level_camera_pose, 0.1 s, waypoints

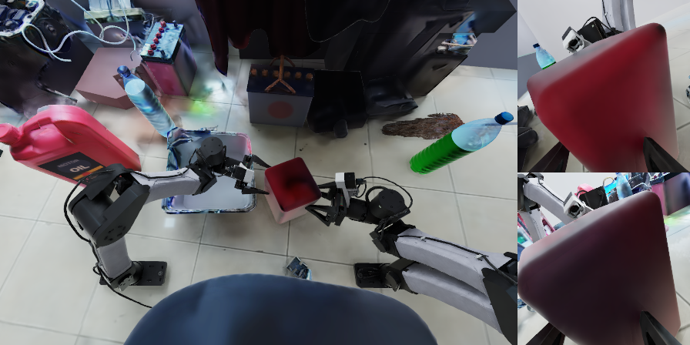R 150 587 156, -95 9 29, 30 41 86, 69. L 26 585 209, 95 5 -32, -32 37 -87, 70. Camera 749, -1 93 37, 100 1 0
R537647289405509529530541586069 L506646302595505468468537413070

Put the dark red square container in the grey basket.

R536646291403507525526540588069 L506645302595504468469538413069
